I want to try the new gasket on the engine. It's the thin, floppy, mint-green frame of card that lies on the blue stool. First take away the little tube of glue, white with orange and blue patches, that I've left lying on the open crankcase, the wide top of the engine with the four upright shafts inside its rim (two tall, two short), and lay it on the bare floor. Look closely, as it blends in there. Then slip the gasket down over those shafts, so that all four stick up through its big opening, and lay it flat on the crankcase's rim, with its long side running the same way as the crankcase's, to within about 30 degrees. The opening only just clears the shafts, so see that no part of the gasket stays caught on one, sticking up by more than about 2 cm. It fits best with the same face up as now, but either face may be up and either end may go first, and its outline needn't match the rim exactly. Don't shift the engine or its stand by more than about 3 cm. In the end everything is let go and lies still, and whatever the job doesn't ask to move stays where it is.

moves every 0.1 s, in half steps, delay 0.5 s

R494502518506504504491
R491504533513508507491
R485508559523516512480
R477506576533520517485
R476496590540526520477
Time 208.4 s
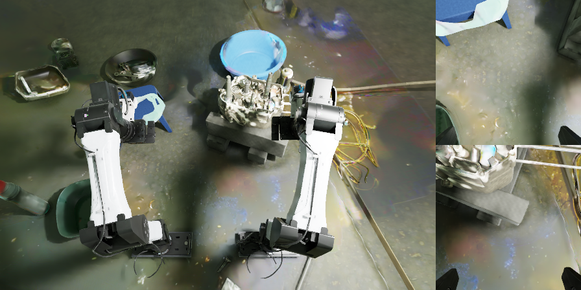C558 R548649353502587550600499498095 L431654351501590544600498503095

R478486596546530520484
R482482595545528518480
R487480587541524516487
R494478576535520513493
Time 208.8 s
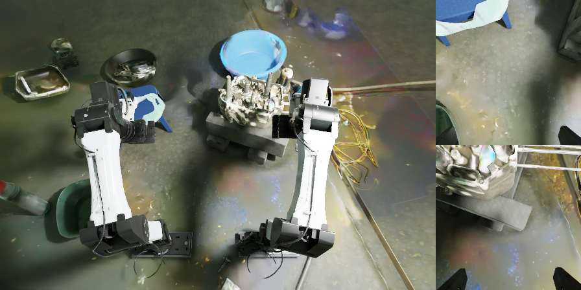C558 R547653358501585552600502495076 L431654351501590544600498503095

R497478556527514508500
R496488548518510506495
R496498542510506503495
R495504538506504501500
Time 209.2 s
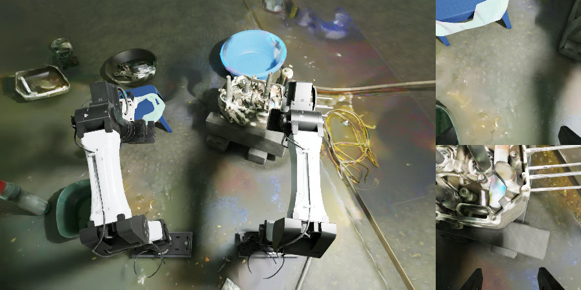C558 R542657371500576565598513484045 L431654351501590544600498503095

R497506532506504501500
R496500528506504501500
R496500526506504501500
R496504526
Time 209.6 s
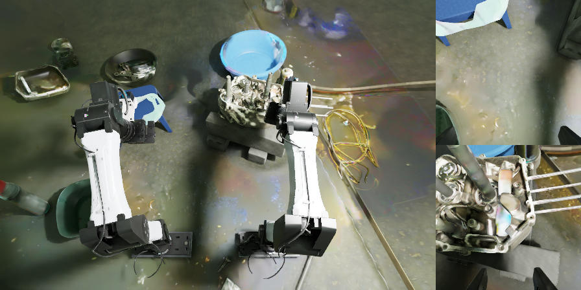C558 R542655377501569572597518481042 L431654351501590544600498503095

R496504524
R498500518
R499498514
R499498510
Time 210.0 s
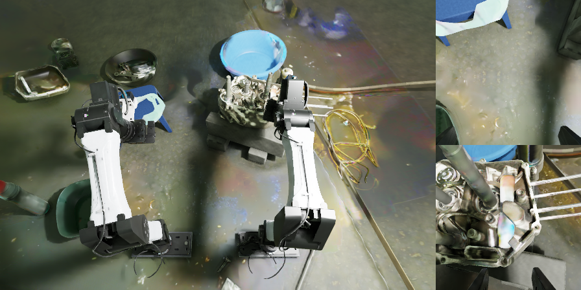C558 R541657381502569573596518480041 L431654351501590544600498503095

R497498508
R497498508
R497498508
R499500506
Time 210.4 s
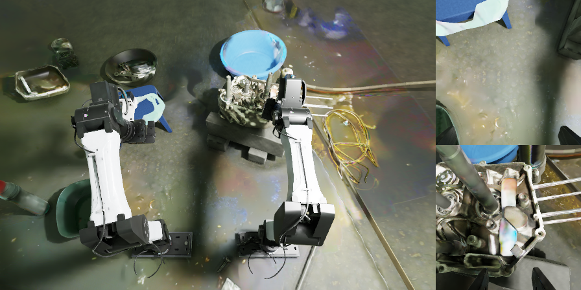C558 R541658383502569573596518480041 L431654351501590544600498503095

R500500504
hold
hold
hold
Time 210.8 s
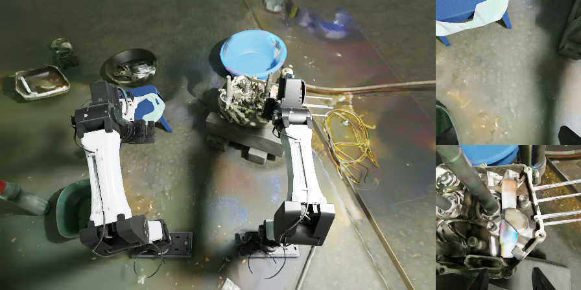C558 R541658384502568573596519480041 L431654351501590544600498503095

hold
R501514514
R502522526500502500500
R502524528
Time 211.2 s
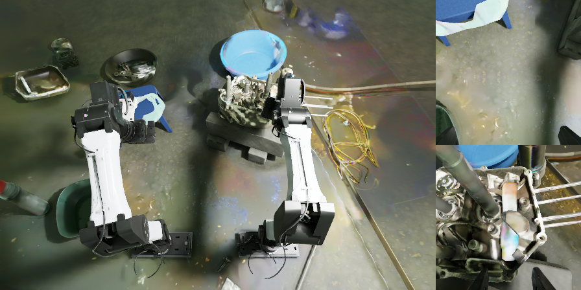C558 R541657384503567574596519479041 L431654351501590544600498503095

R502522528
R502512524
R502508522
R501506516
R501506514
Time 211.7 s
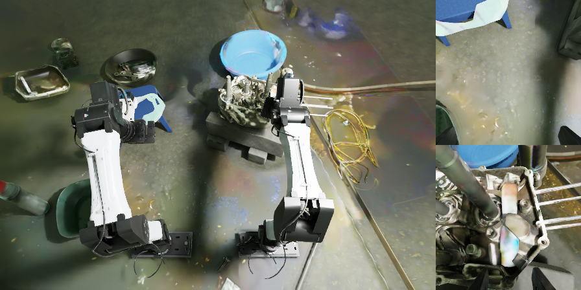C558 R541660387503568573596519479041 L431654351501590544600498503095

R501510512
R501514514
R501518514
R501518512
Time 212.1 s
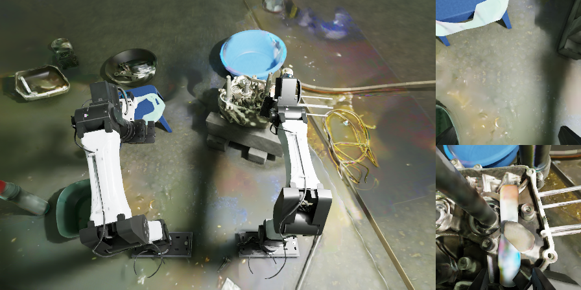C558 R541663390503568573596519479041 L431654351501590544600498503095

R502516504
R502514500
R500514496494500499500
R500514496494500499500
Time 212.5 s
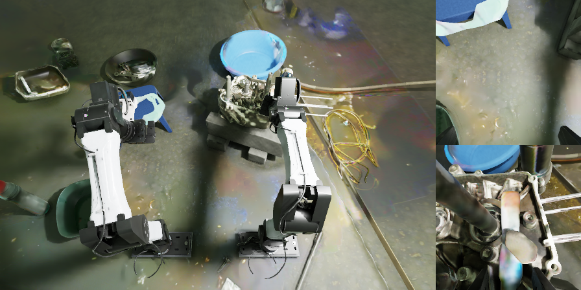C558 R541663392503566575596519479041 L431654351501590544600498503095

R500514496494500499500
R500514496494500499500
R500514496494500499500
R500512496494500499500
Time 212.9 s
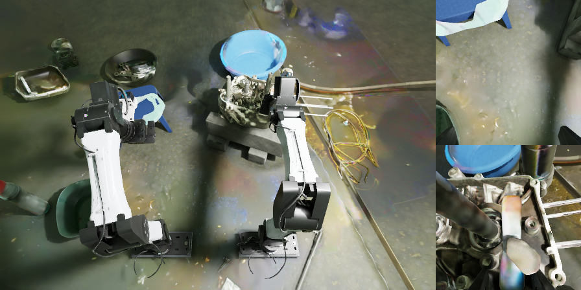C558 R541664394504566575596519479041 L431654351501590544600498503095

R501512494494500499500
R501512494494500499500
R501512494494500499500
R501512494
R501512494
R500512496494500501495
R500514496494502501495
R500514498494500501490
R498512498496500502490
R498512498496500502490
R496510498496498504490
R494508497498498504490
R494506497498498504490
R492506497498498504491
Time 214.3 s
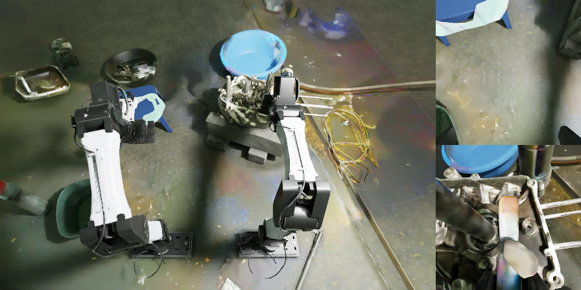C558 R542664394505566575596518478030 L431654351501590544600498503095

R492506497498498504495
R492506497498498504495
R492506497498498504495
R494506497498496504505
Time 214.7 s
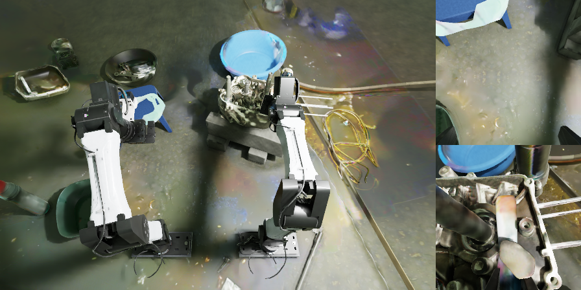C558 R542665394506567574596517477019 L431654351501590544600498503095

R494504499
R494504499
R494504499
R494504499
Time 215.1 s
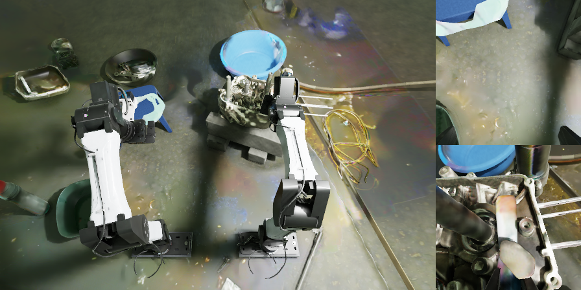C558 R542665394506567574596517477019 L431654351501590544600498503095

R494502499
R494504499
R494502499
R494502499
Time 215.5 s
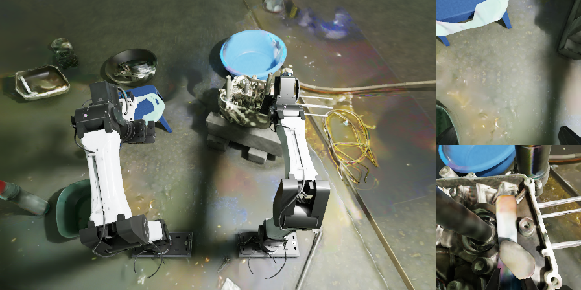C558 R542665394506567574596518477019 L431654351501590544600498503095

R496502500
R496502500
R496502500
hold
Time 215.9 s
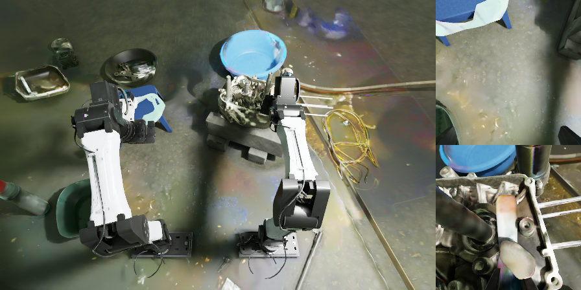C558 R542665394505567574596518477019 L431654351501590544600498503095

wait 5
R497478488
R496454476
R490438451
R492424433504502496500
R495424417513504493500
R491422397515504493500
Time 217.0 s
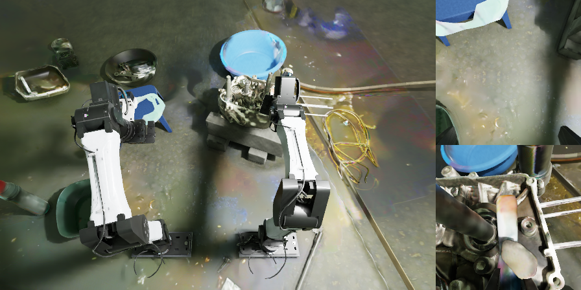C558 R542665394504567574596519478019 L431654351501590544600498503095

R483422370514502495500
R485426374508502497500
R491446397
R502470430504508498505
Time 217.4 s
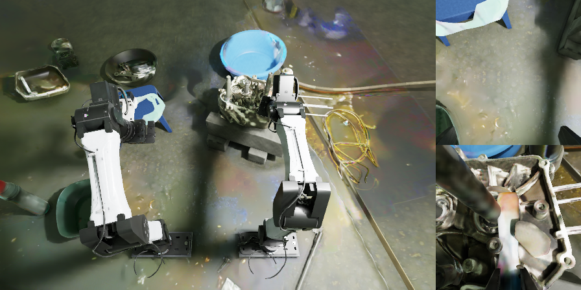C558 R538665391500572570596520480019 L431654351501590544600498503095

R509472445512512495500
R502456434523510494505
R500500500500500500505
R500500500500500500500
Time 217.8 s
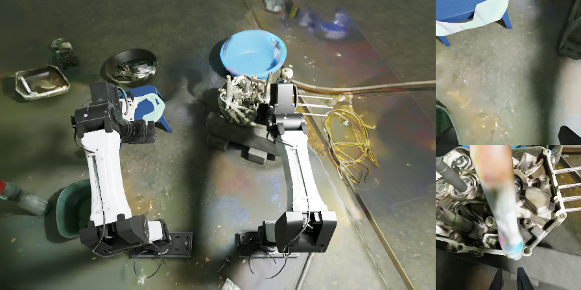C558 R533658376497570571597519485014 L431654351501590544600498503095

R508494519504504498505
R517472513516508495500
R522434520533510493505
R526430528537510493505
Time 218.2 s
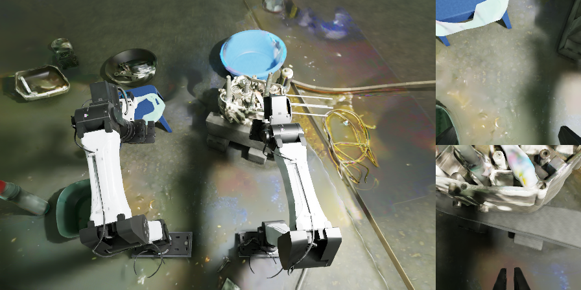C558 R528665363492579561597519488008 L431654351501590544600498503095

R528430530537512491500
R530432531537512491505
R527436532535512493500
R523448532529510492500
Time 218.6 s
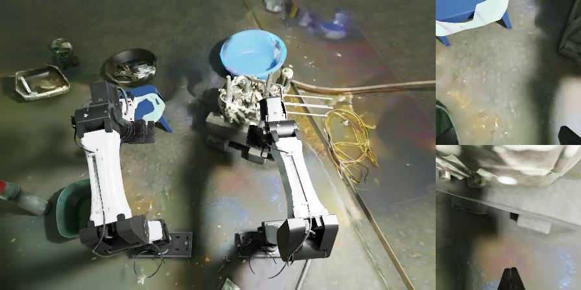C558 R525674361488587548597520488002 L431654351501590544600498503095

R517466532521508494500
R512476527514506497500
R506482519510504499500
R503490510
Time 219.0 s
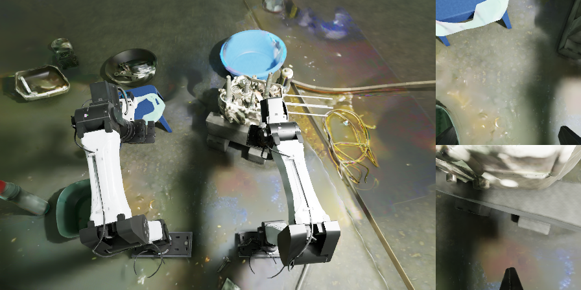C558 R526669361489583554597520489000 L431654351501590544600498503095

R500498504
hold
R498504498
R498504498
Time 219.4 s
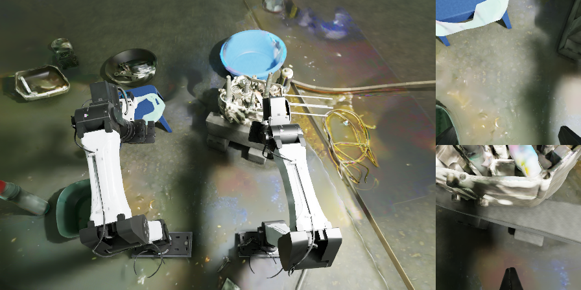C558 R528666364492579560597519488000 L431654351501590544600498503095

R502500504502492496514
R505496510507486493508
R510490519513474487510
R512484525518466481500
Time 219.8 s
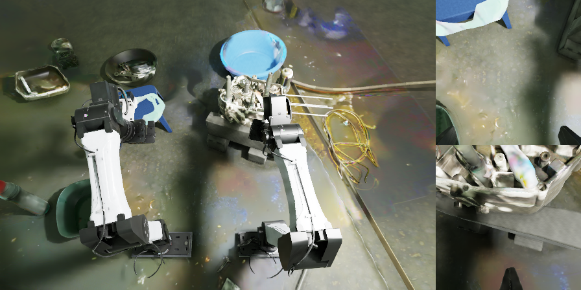C558 R528665365493578562597519488000 L431654351501590544600498503095

R510484527520458480513
R508484529522454478509
R503486530522450476514
R499490530522450476510
R495496532518454479510
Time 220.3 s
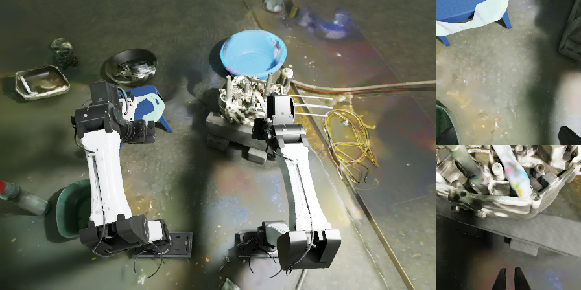C558 R532663367494575566599514494014 L431654351501590544600498503095

R495502534513460483506
R492508527509470491500
R490506525506478495500
R488500523504484498500
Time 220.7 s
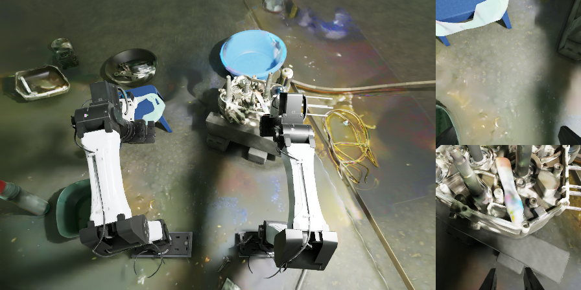C558 R535658371489568573599502512031 L431654351501590544600498503095

R490500523502488500500
R494500526502490500500
R494498522502492502500
R494498522502494502500
